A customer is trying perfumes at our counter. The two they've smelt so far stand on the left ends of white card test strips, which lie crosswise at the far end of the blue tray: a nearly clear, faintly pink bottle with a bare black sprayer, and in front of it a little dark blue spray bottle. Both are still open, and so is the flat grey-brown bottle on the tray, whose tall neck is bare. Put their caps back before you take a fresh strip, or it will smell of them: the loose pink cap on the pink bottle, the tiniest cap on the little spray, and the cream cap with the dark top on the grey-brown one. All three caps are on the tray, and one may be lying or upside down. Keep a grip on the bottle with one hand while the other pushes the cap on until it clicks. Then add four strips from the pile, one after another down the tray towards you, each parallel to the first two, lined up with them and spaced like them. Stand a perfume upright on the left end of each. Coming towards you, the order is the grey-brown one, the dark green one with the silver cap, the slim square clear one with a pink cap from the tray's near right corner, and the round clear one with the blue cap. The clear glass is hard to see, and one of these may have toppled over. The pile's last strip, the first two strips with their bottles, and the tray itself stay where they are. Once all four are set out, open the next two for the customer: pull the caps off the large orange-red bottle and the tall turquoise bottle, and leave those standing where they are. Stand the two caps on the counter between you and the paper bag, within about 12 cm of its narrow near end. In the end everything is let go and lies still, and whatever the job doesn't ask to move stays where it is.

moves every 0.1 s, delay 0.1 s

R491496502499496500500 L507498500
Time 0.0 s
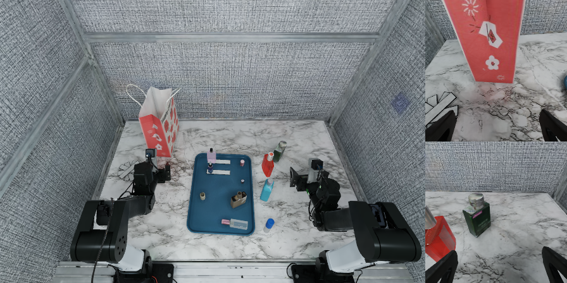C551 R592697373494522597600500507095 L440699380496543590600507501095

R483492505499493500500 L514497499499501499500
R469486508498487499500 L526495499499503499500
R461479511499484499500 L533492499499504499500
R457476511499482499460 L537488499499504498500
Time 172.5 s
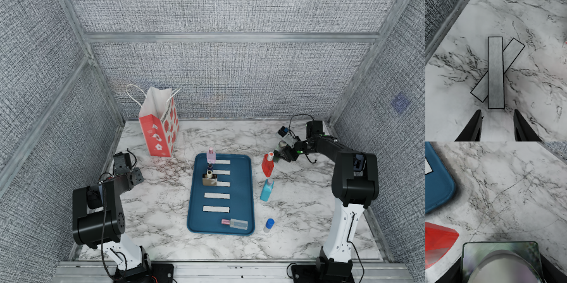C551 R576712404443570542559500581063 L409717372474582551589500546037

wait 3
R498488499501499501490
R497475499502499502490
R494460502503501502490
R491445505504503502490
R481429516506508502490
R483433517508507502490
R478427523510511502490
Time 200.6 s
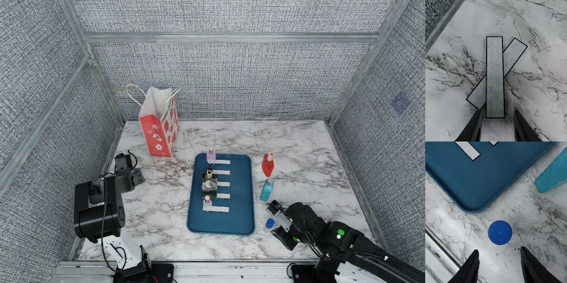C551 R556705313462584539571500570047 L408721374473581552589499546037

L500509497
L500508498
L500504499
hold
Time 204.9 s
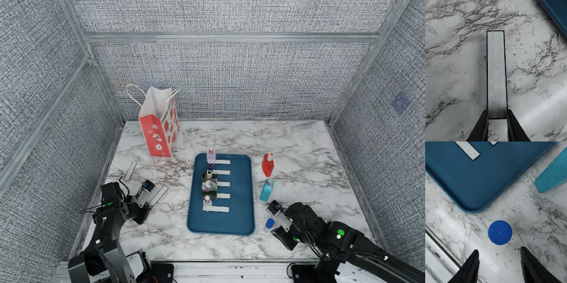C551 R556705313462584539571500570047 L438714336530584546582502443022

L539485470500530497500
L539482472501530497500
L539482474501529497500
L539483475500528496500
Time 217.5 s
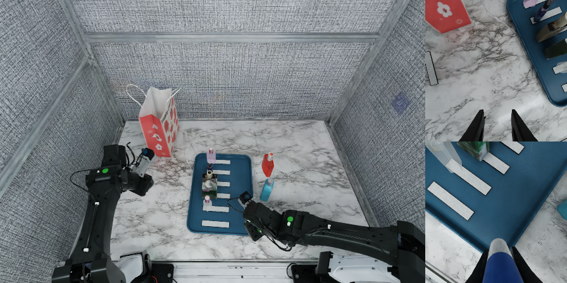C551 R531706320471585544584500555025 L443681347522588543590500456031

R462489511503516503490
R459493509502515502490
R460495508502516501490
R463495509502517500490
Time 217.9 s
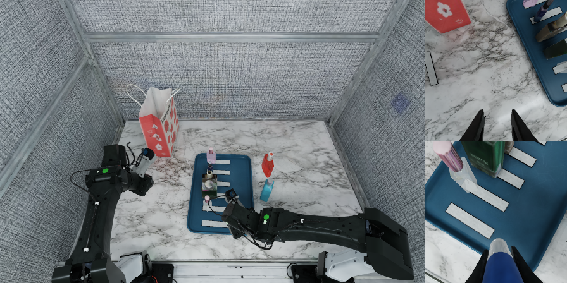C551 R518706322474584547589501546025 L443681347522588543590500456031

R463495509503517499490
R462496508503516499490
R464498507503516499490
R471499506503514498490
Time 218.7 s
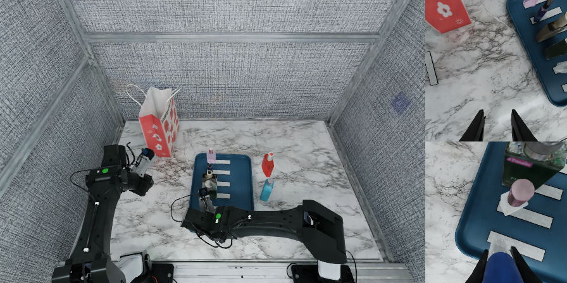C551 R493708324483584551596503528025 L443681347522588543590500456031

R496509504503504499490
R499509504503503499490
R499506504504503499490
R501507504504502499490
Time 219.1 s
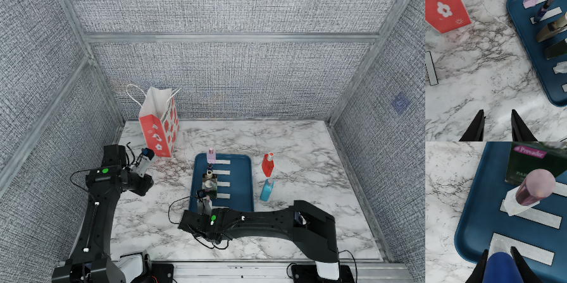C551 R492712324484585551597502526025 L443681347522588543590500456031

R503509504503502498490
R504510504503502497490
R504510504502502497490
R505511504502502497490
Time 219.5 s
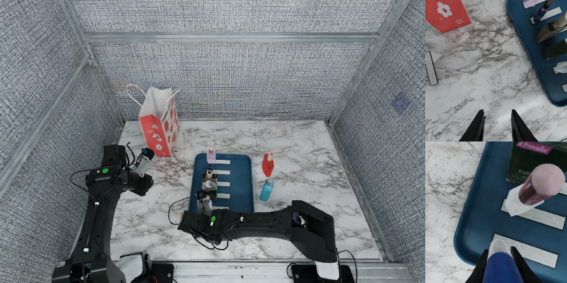C551 R492713324484585551597503526025 L443681347522588543590500456031

R506510503501502497490
R506510502501501496490
R505508502501501496490
R504507502501501497490
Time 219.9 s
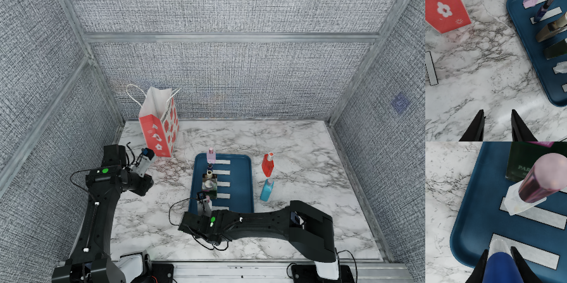C551 R492715324485585551597502526025 L443681347522588543590500456031

R504506502501501497490
R504505502501501497490
R504505502501501497490
R504505502501501497490
R504504502
R503502502
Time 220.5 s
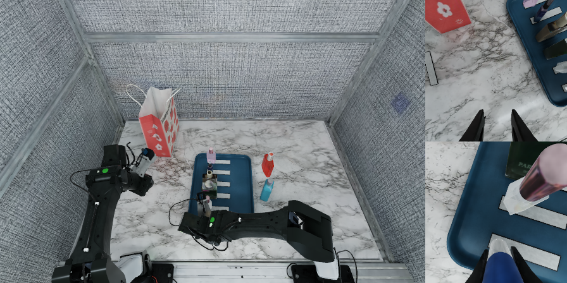C551 R492716324486585551597501526025 L443681347522588543590500456031

R503500502
R502499502
R502499502
hold
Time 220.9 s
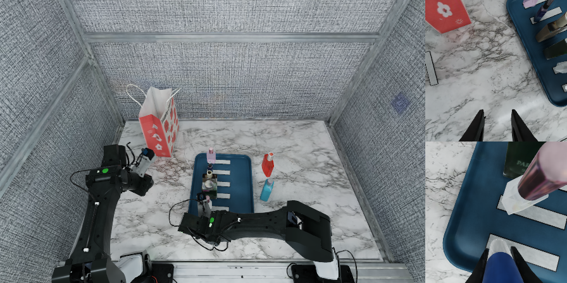C551 R493717324487585551597499526025 L443681347522588543590500456031

hold
hold
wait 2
R499499500500500501523
R499499500500500501523
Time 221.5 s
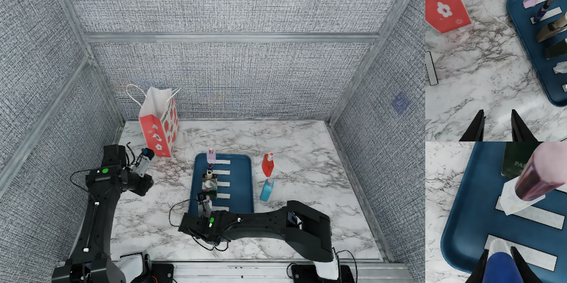C551 R493717324488585552597498526025 L443681347522588543590500456031

R499499500500500501520
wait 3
R499490496
R499481492500501502500
R503470487501501502500
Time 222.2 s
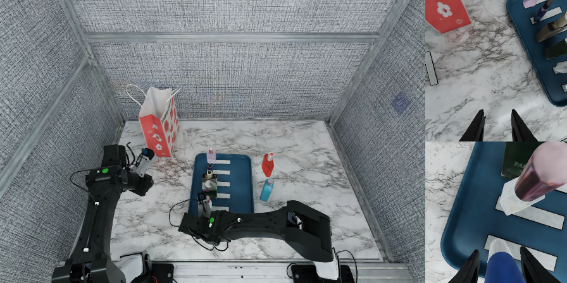C551 R494716324488585552597498525046 L443681347522588543590500456031

R505459483502500503500
R509452477506493505500
R512451474509487506500
R522458474511482505500 L507501503501501499500
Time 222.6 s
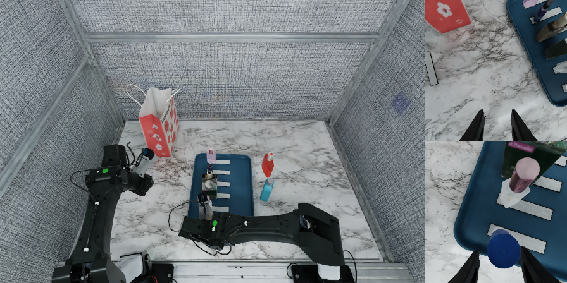C551 R495707319484583554596500528046 L443681347522588543590500456031

R526466476511479503500 L515503506502503499500
R518476485509483502500 L514503507502503499500
R516476495509481504512 L524504511504506498500
R517476503509478505512 L531504516506507497500
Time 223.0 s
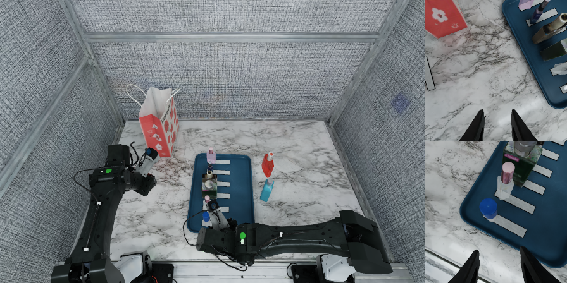C551 R503698312472578557590501544049 L446682348523587544588500453031

R515482503507481504506 L527504513505506497500
R509479510506481505509 L530503515505506496500
R505482514505480506508 L533502518505507495500
R512485519505478505505 L543503520506510495500
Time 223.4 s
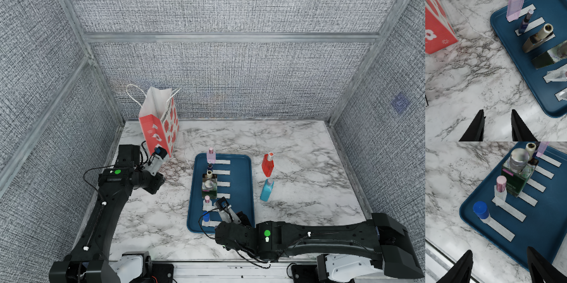C551 R510693315461572557582500557063 L454682351529584546584501446031

R513483522506477506508 L546503520506511494500
R509480523507476507508 L546502520506511494500
R508482523508475508500 L546501520506511494500
R502486513507477507500 L536501516505508495500
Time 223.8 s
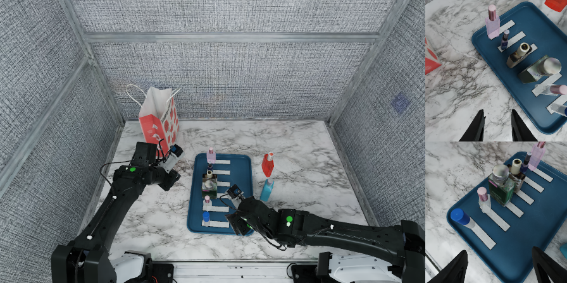C551 R519689325452569555575499566073 L468683355539580546576501435031

R501486513507477507507 L536498517506509494500
R500485516507477507507 L538495519507509494500
R505484523507478508500 L545495521507511493500
R502485516506480508500 L538493518506509494500
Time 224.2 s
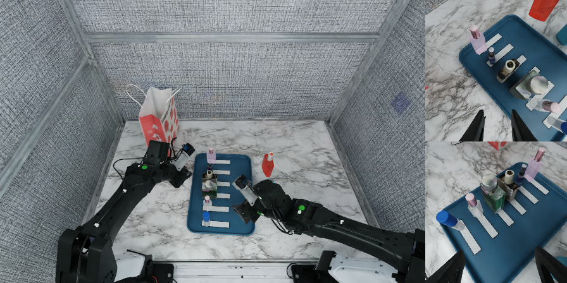C551 R524688334444565551566499575079 L479684359547576545568500427031

R499482514507479509508 L539491520507510494500
R499481517507478509508 L543490520508511493500
R503479525508478509500 L550493520508513493500
R498479517508480508500 L538495515506510495500
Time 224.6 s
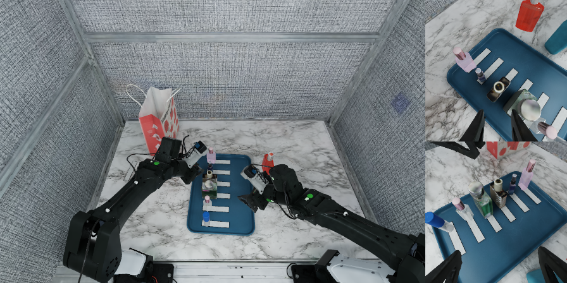C551 R530686344436561546559500581087 L491684363555572542560500420031

R496476516509479510507 L538494516506510494506
R499477517508478510507 L541493517507511494506
R507480525507479510500 L550494519507514493500
R502482516507482509500 L539496514506512495500
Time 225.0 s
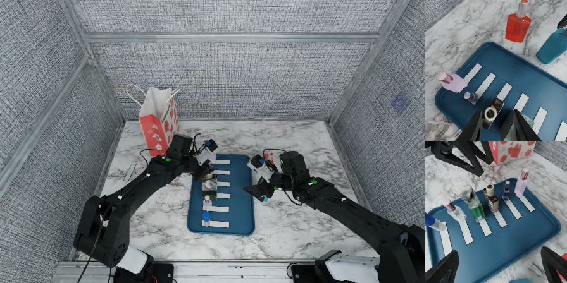C551 R535685353429557541550500587093 L502685366563568538552500414037

R502484512506480509500 L539496514506512494500
R505485514505479510500 L541495514506512494500
R512484524505479510500 L550496516506514493500
R507486514504483509500 L539497511505512494500
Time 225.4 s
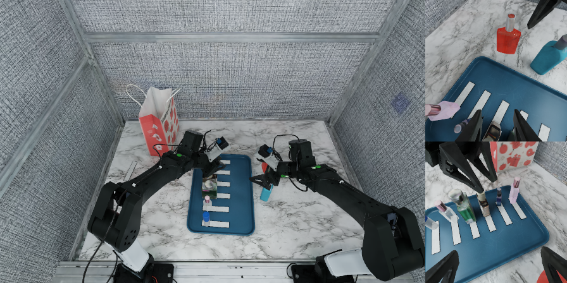C551 R540683363422552535541500591093 L513685370570564533542501409037

R505489508504481510500 L539498510504512494508
R507492507503479512500 L541498511504513494508
R513495516503478513500 L551499514505515493500
R510495508503483511500 L539501508504512494500
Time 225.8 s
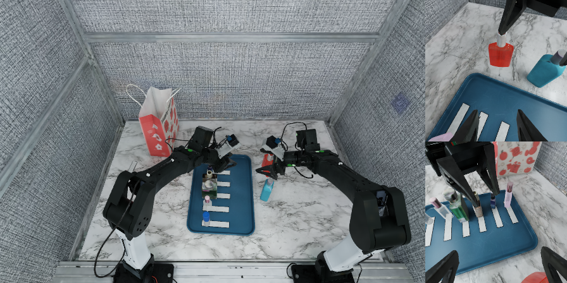C551 R546683372416547527530500595093 L524685374576560526532501405044

R508497501502483512500 L538503507503511495500
R509499498502482514500 L540502509502512494500
R514503507502481516500 L549502514502514493500
R512503502500485514500 L539505508501512495500
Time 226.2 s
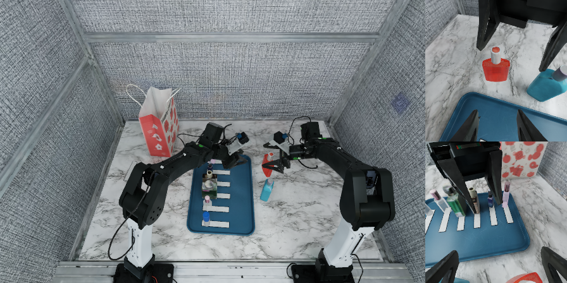C551 R551685378411542517518499598093 L535686378581555519522501403044

R510505497499486514500 L535508505500510496500
R507502494499487514500 L533507505500510496500
R508503499499488515500 L535507507500509496500
R509504497497491514500 L532511504499509498500
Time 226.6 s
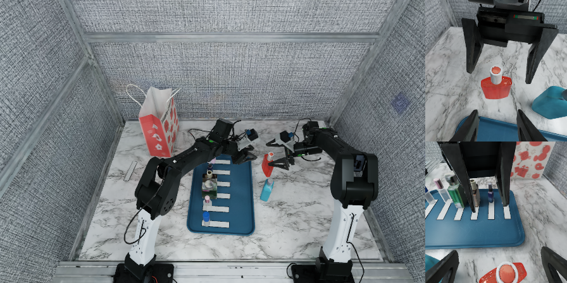C551 R556691383407537508508498600093 L544686381585551514515502401044

R505497492496494513500 L522513499498507499500
R499494491497496511500 L518512498498505500500
R496492493497499510500 L515512497499503500500
R496496497497500509500 L516512498
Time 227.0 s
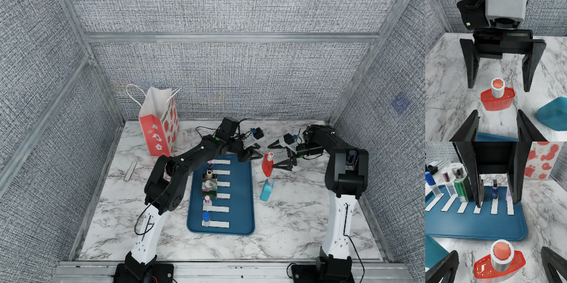C551 R560696383406533499499498600093 L550687384587548509509502400044

R497498499496501509500 L516513498
R497500500496502509500 L516512500
R497499501496502508500 L515511502
R498498501497502508500 L514511502
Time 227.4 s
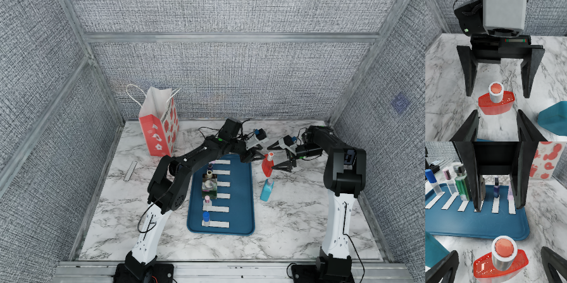C551 R560698383405532498497498600093 L553688383587548508508502400044

R498499502497502508500 L513511502
R498497502497503508500 L511511500
R498494502497503508500 L509510500
R498491501498503508500 L508510500
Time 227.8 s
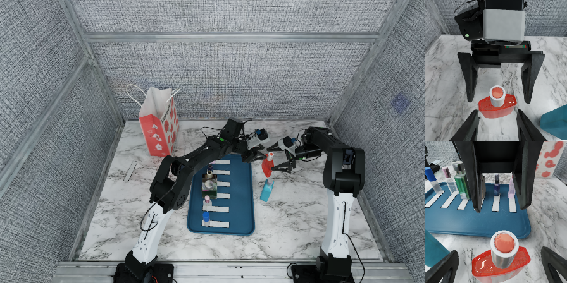C551 R560700383405532498497498600093 L555689384587548507507502400044

R497491500497503508500 L508509500
R497491500497503508500 L508509500
R497491500496503508500 L507509500
R498492499497502507500 L504506501
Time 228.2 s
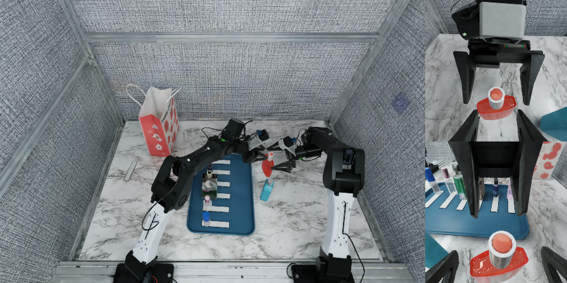C551 R560700384405530499498497600093 L556690383587548506506501400044

R498494499496502505500 L501501502
R498497498497501504500 L500497503
R499500498497500502500 L500497503
R499501498 L500497502
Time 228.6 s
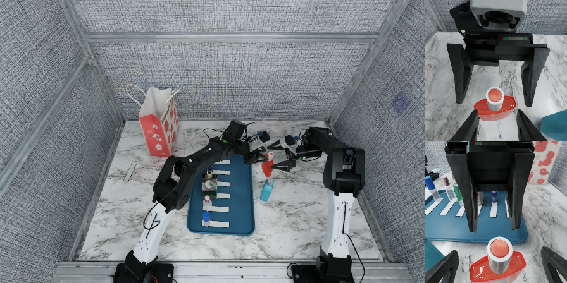C551 R560698384403525500500499600093 L557692383587549506507501400044

R500502499
hold
hold
R500499502
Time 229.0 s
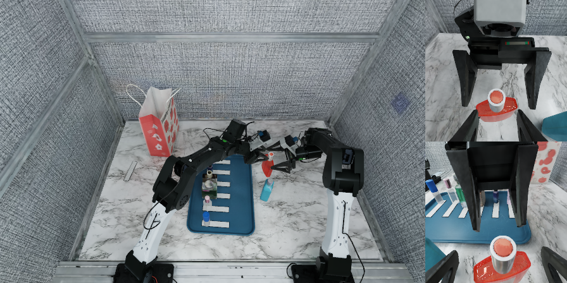C551 R560698383403524499500502600093 L557691384587548507507502400044

hold
hold
hold
hold
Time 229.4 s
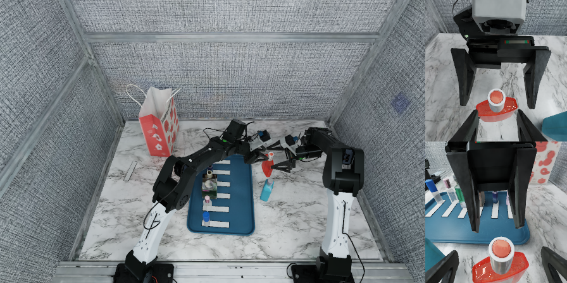C551 R560698384403524499500501600093 L557691384587548507507502400044

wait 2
R500508500 L507505501
R501516501 L515510501
R501522501 L519512502
R501527501 L520515499
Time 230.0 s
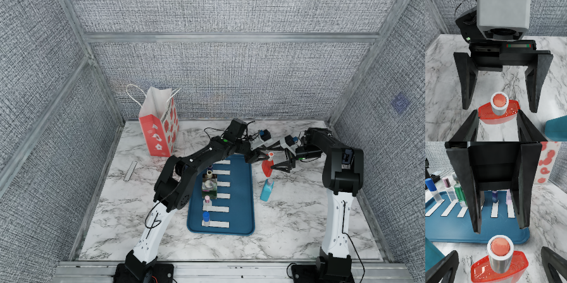C551 R560699384403524499500501600093 L559692385587548507507502400044

R501527500 L514511498
R501527499 L507505499
R501521498 L503500500
R501519498 L502499501
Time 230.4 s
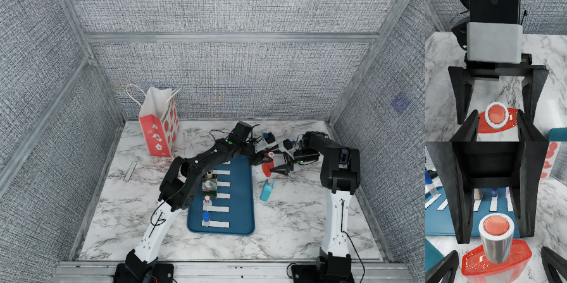C551 R560706385403524499500501600093 L562695384587549506507501400044

R501516498 L502499500
R501516498 L502500500
R501517497501500499500 L502500500
R501514497 L502500500
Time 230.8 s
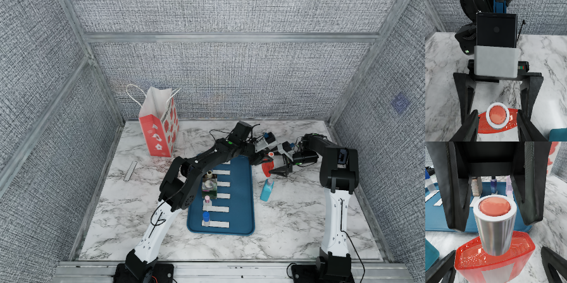C551 R560710385403525499499500600093 L562695384587549507507501400044

R501513497
R501513498 L502501499
R501515497 L501503499
R501513497 L501503499
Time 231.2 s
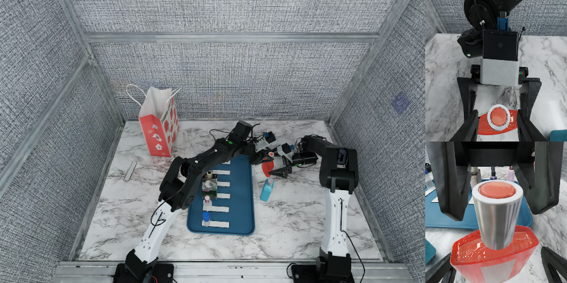C551 R560712385403525500499499600093 L563694385587548507507502400044

R501510497 L500502499
R501507497
R501506497
R501506497
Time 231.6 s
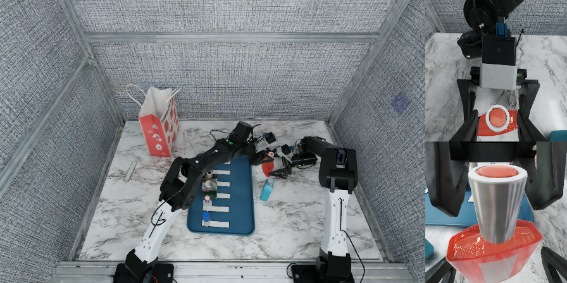C551 R560714385403525500499499600093 L563695384587549507507502400044

R501505497
R501503498499501500460 L500500500500500501460
R500502499499501500460 L500500500500500501460
R500500500499501500460 L500500500500500500476
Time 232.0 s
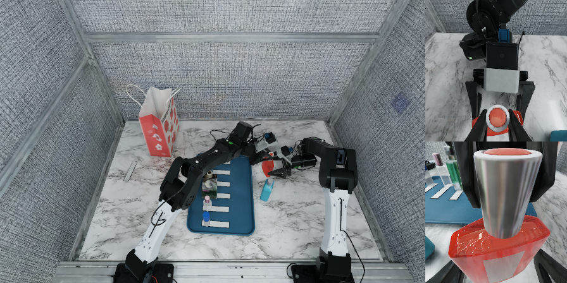C551 R560715384403525500499499600073 L563695384587549507507502400023

R500500500500500499460 L499500500500500500479
R500500500500500499460 L499500500500500500479
R500500500500500499460 L499500500500500500479
R500499500
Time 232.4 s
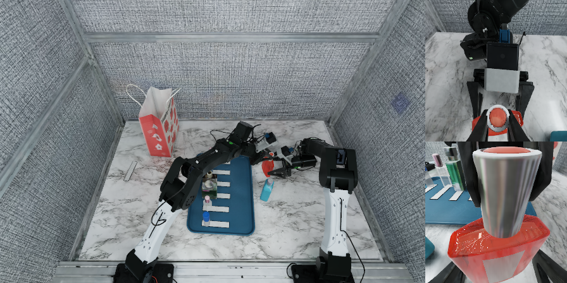C551 R560715384403524500500499600072 L563695384587549507508501400022

R500499500
R501500500
R500500500
R501503499499499498490 L500499499
R501507498 L500498499
R501507498 L500496499
R501507498 L500495500
R501507498 L500493499
R501507498 L500491499
R502514496498498495490 L500488499
R503521494497497493490 L500486499
R505532490496496490490 L500483499
R507542487495495486490 L500480499
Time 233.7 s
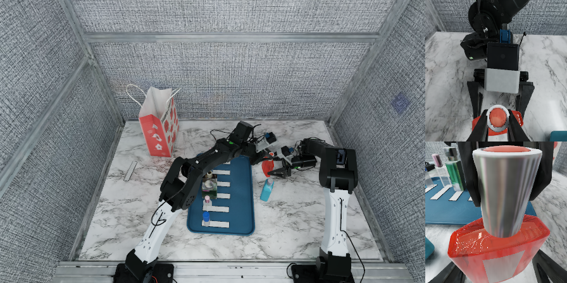C551 R560715384403524500500499600072 L563695384587549507508501400022

R507542487495495486490 L500477499
R507542487495495487490 L500474499
R507542487495495487490 L500470499
R507541487495495487490 L501465498501502497490
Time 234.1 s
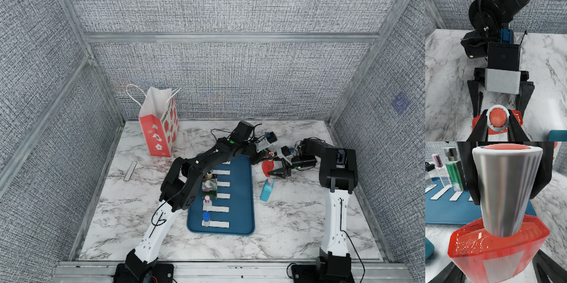C551 R560715384403524500500500600072 L563695384585552508509501400022

R507542487495495486490 L502461498501502496490
R507542487496495486490 L502456497502502496490
R507542487496495487490 L502453497502502495490
R507542487496494486490 L502453497502502494490
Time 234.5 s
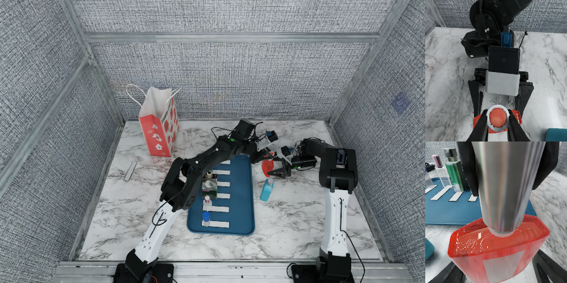C551 R560715384403524500500500600072 L563693384584554508509500400022

R507542487496494486490 L501455497502502494490
R507542487496494486490 L502458497502502494490
R507542487496494486490 L502458497503502494490
R507542487496494486490 L502457497503502494490
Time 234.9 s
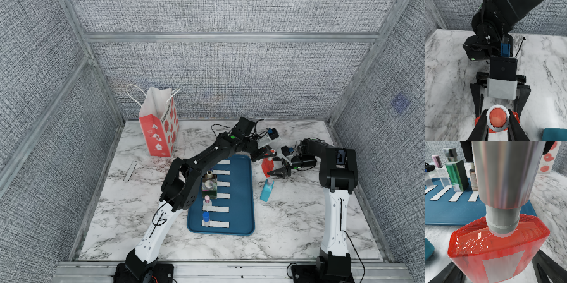C551 R560715384403524500500500600072 L563690384584554507509500400022

R507542487496494486490 L502457497503502494490
R507541487496494486490 L501460497503502494490
R507542487496494486490 L501464497503502494490
R507542487496494486490 L501469497503502495490
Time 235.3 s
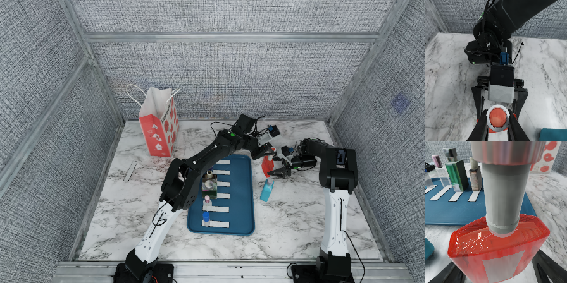C551 R560715384403524500500500600072 L563686385584553507509500400022

R507542487496494486490 L501469497503502495490
R507541487496494486490 L501469498503501495490
R507541487496494486490 L500472497502501496490
R507542487496494486490 L499476497502501496490
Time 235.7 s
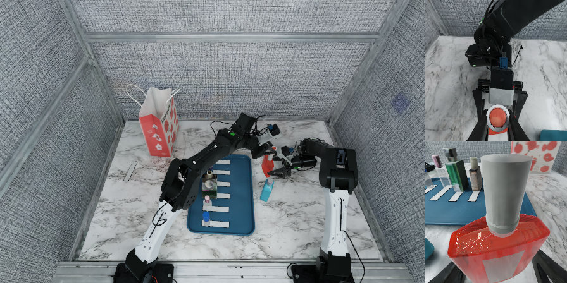C551 R560715384403524500500500600072 L564684385585552507508500400022

R507542487496494486490 L499479498502501497490
R507542487496494486490 L499485498
R507541487496494486490 L500495499
R507541487496494486490 L500504500
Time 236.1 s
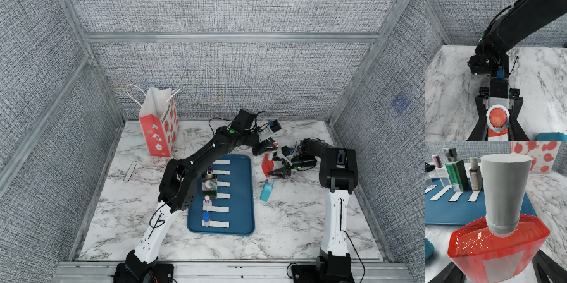C551 R560715384403524500500500600072 L564677384587548507507503400022

R507542487496494486490 L500508500
R507542487496494486490 L500508501
R507541487496494486490 L500507501
R507542487496494486490 L500507501
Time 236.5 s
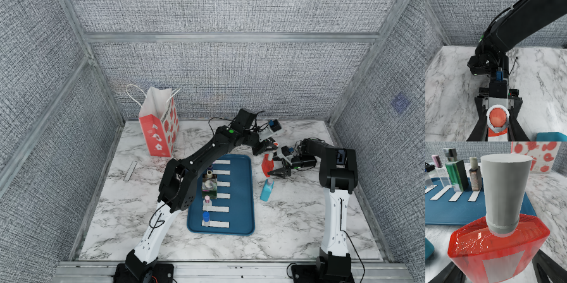C551 R560715384403524500500500600072 L564677384587548507507503400022

R507541487496494486490 L500506501
R507541487496494486490 L500506501
R507542487496494486490 L500506501
R507542487496494486490 L500506501
R507541487496494486490 L500505501
R507541487496494486490 L500505501
R507542487496494486490 L500505501
R507542487496494486490 L500505501
R507541487496494486490 L500505501
R507542487496494486490 L500505501
R507541487496494486490 L500505501
R505532490495496489490 L495504500499499501490
R503522493494497492490 L490504500
R502509496495498496490 L477501500501499499490
R500496500496500499490 L466492502504499496490
R500497499496500499490 L457481502507499493490
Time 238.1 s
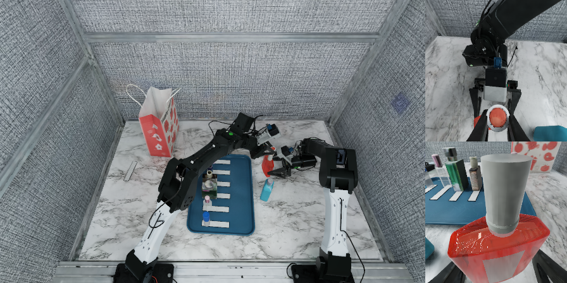C551 R560715384403524500500500600072 L561684383586552505507498400022

R500498499496500500490 L454476500508499493490
R500499499496500500490 L457478496509500493490
R500499499496500500523 L460478493509501493490
R500500498496500500523 L461478492509502494490
